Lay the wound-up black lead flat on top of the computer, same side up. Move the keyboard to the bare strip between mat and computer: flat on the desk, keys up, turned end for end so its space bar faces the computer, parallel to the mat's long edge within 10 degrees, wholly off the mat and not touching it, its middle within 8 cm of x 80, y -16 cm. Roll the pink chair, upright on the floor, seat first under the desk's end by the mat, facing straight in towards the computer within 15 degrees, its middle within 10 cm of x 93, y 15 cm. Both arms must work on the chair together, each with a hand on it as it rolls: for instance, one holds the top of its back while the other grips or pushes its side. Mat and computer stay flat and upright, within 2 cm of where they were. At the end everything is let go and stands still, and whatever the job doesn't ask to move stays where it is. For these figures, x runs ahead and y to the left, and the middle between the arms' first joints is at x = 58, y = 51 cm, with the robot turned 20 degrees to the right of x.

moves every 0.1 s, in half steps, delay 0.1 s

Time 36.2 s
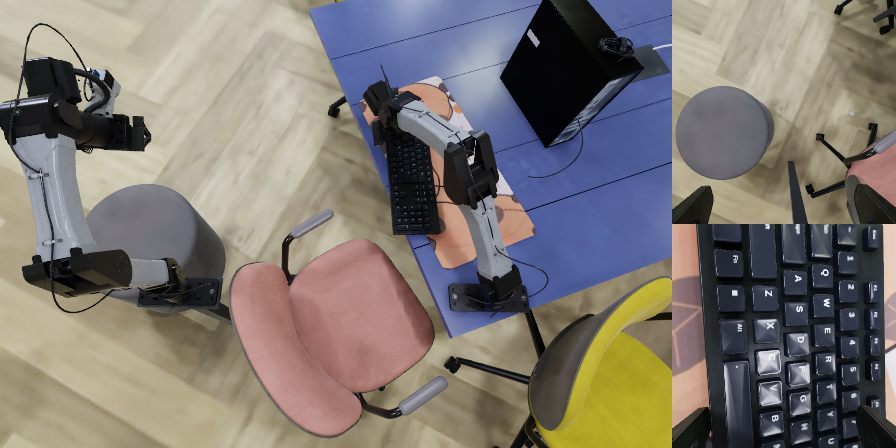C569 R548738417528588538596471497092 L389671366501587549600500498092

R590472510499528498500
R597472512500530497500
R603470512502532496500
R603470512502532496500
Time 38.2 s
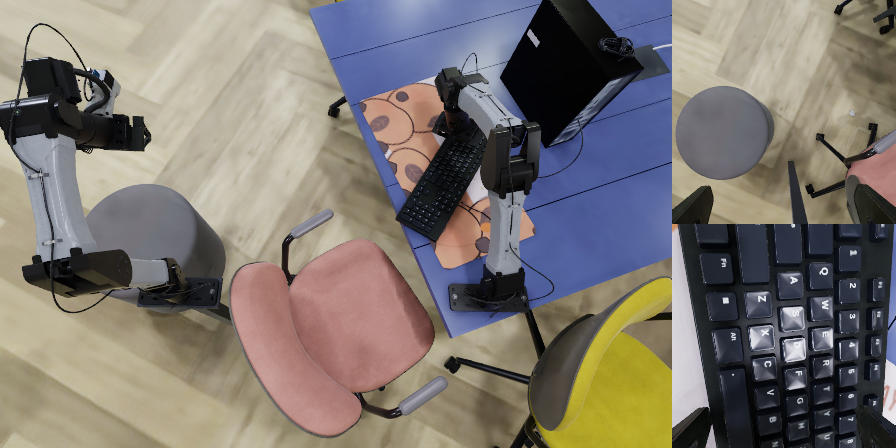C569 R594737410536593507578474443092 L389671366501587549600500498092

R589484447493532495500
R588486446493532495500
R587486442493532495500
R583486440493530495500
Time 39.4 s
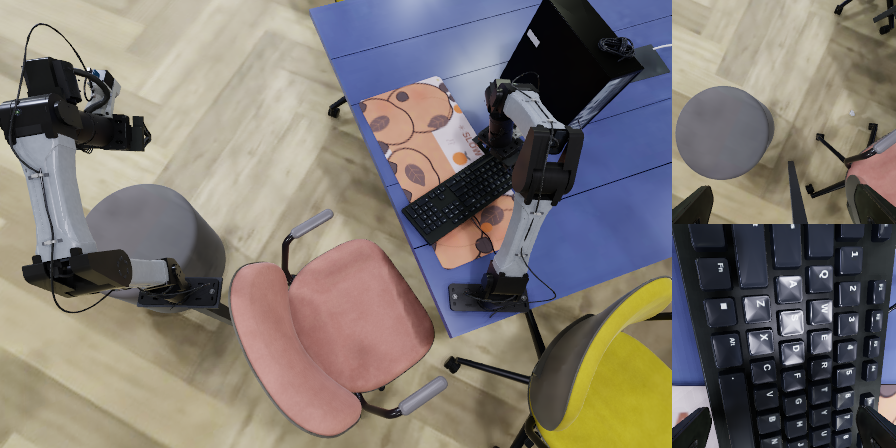C569 R620736392530594488549473417093 L389671366501587549600500498092

R537490445493520498500
R539490441493520498500
R534490447494516500500
R531490450496514498500
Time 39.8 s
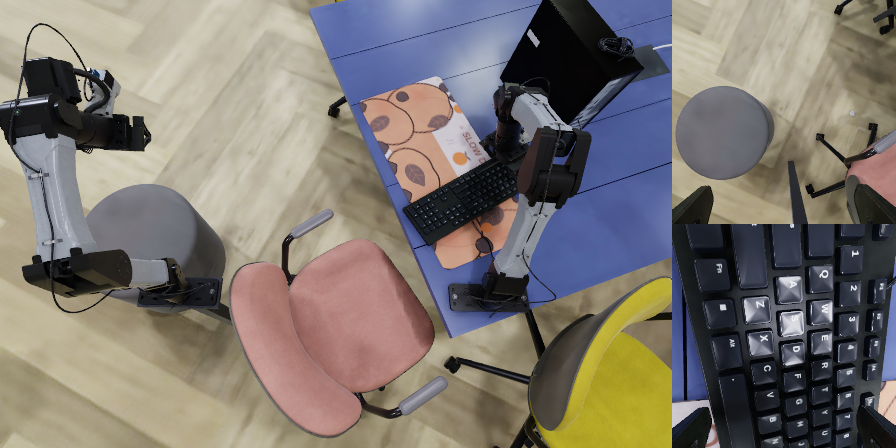C569 R623736387529595485542473413093 L389671366501587549600500498092

R526490454496514498500
R526490454496514498500
R526490454494512500500
R525492452494512500500
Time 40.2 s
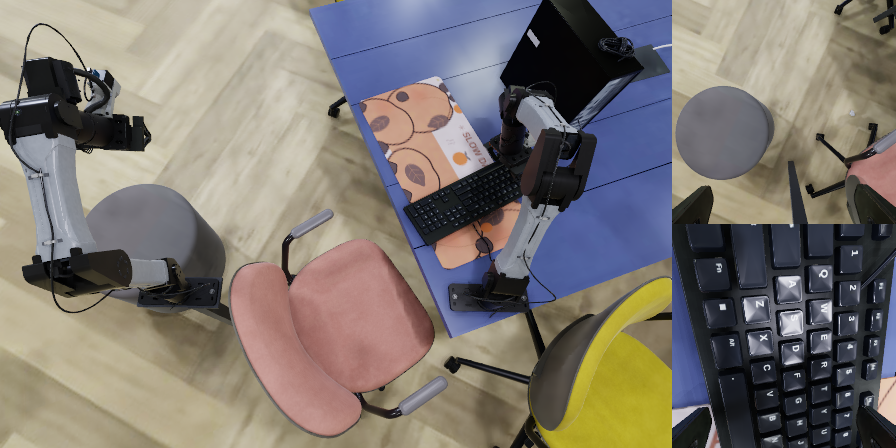C569 R625736384527595483538473412093 L389671366501587549600500498092

R525492455494512500500
R520490462496510498500
R517492464495508497500
R517492467495506497500
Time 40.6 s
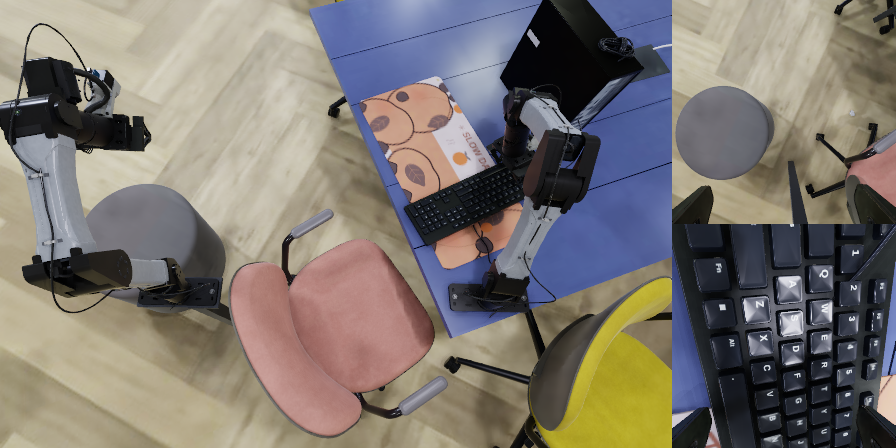C569 R626736383526595482536473410092 L389671366501587549600500498092

R517492467495506497500
R517492467495506497500
R517492467495506497500
R513492475496504498500
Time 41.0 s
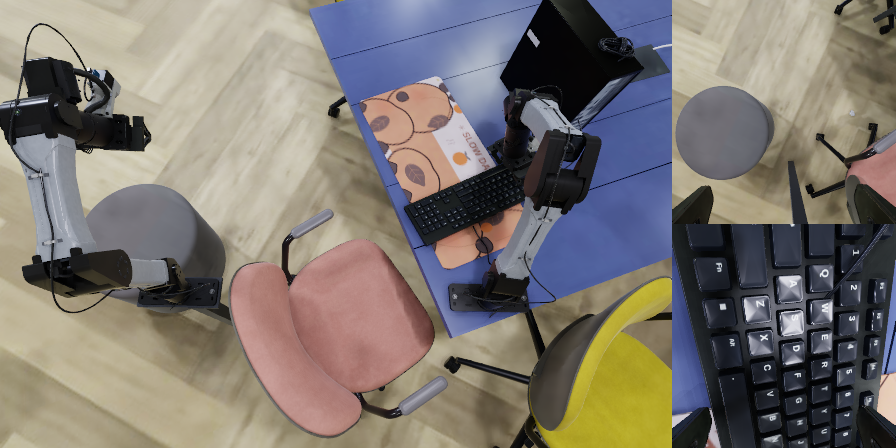C569 R627736381526595481534473410093 L389671366501587549600500498092

R508492485
R507494489
R505494493
R503496497
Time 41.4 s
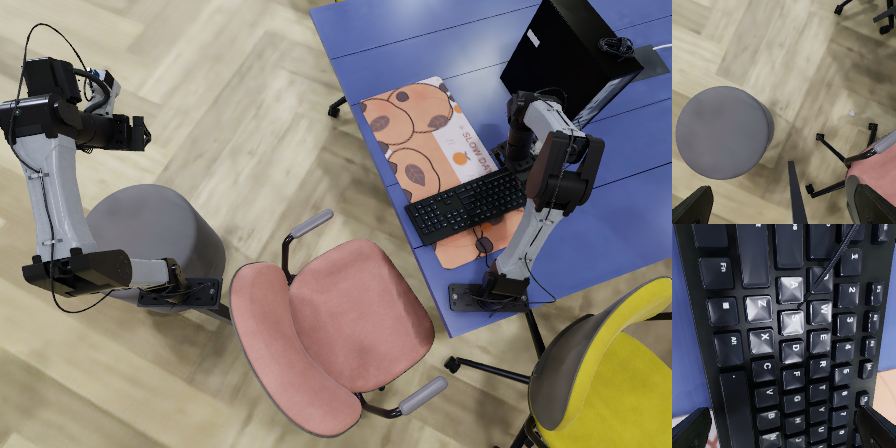C569 R628736379526594479533471410092 L389671366501587549600500498092

hold
R496492511
R491488523
R486462539
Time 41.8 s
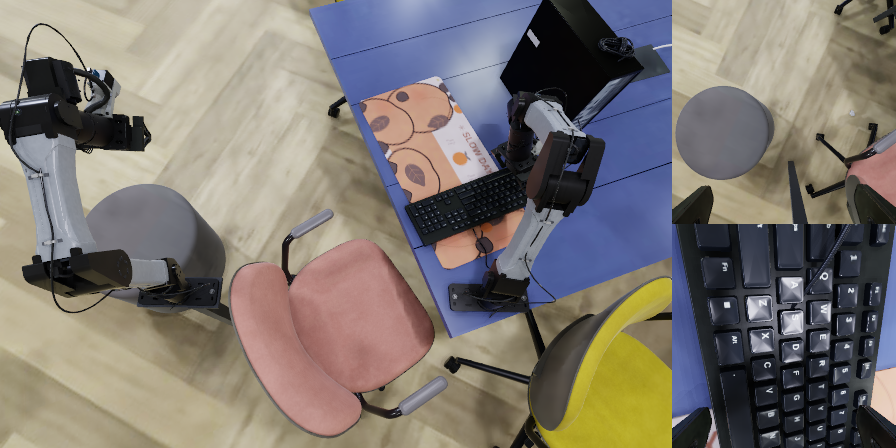C569 R628735378527594479532471410092 L389671366501587549600500498092

R481444558
R463468540516498507500
R440500507525498513500
R420512471527496522500
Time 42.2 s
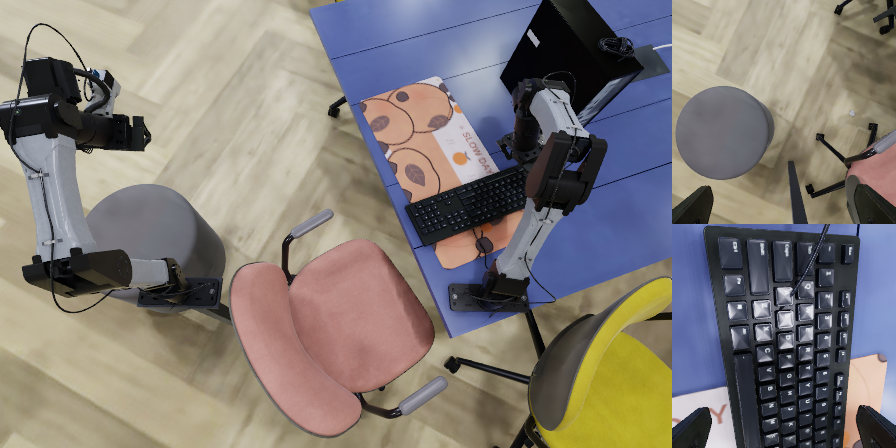C569 R629726380528593477531469410092 L389671366501587549600500498092

R411502463531498526500
R408498463532498528500
R407504462529496531500
R407508459527496532500
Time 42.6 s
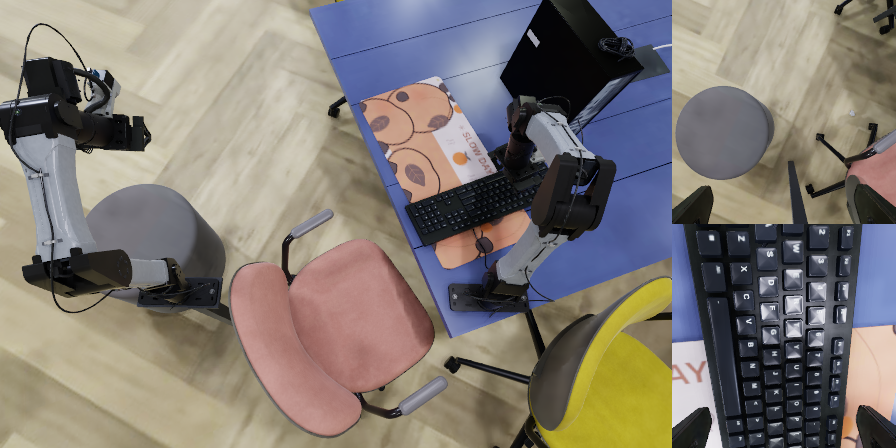C569 R620727371522597490534482407092 L389671366501587549600500498092

R405508460529496531500
R407506462529496531500
R405504460527496532500
R408504460527496532500
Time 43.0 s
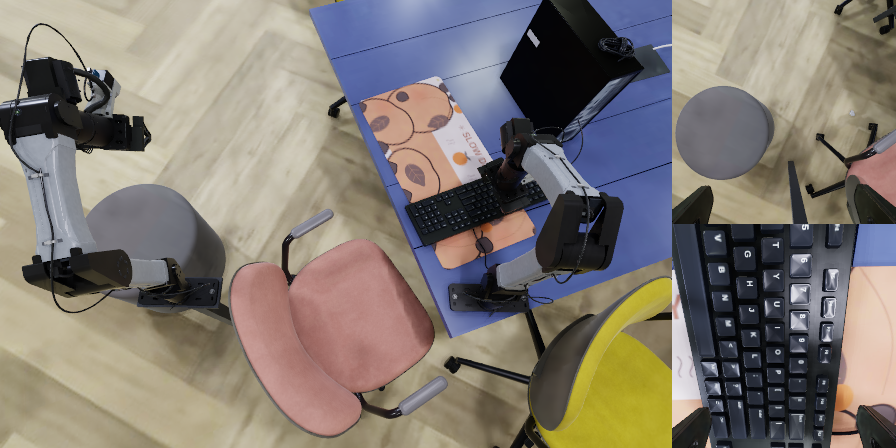C569 R608728359511599506536501407092 L389671366501587549600500498092

R411504463524496532500
R429502479518498527500
R435500485516498525500
R440500488515496524500
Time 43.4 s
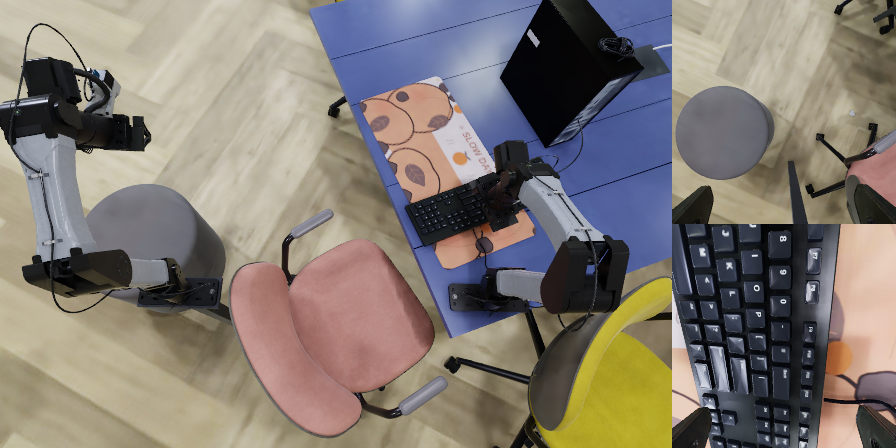C569 R600729350503598517536515408092 L389671366501587549600500498092

R441500487514496522500
R445498491513496521500
R451500495510496518500
R453498498507496518500
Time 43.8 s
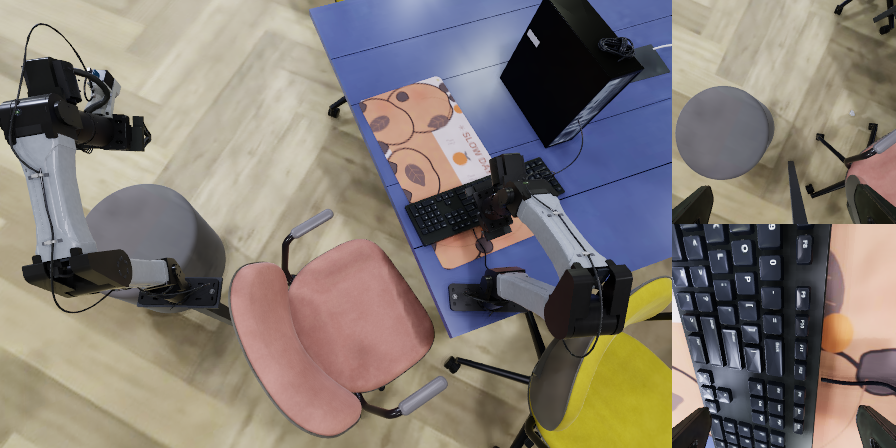C569 R595729346498597524534523409092 L389671366501587549600500498092

R457498500506494516500
R457498500506494516500
R457498500507494515500
R459498501507494515500
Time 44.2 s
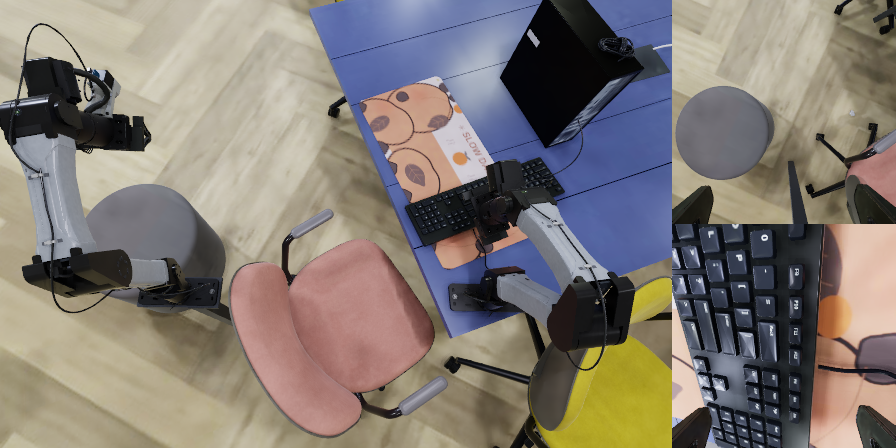C569 R593730344495596527534527410092 L389671366501587549600500498092

R464496504505494515500
R470496508503494513500
R469498510502494511500
R471498509502492511500
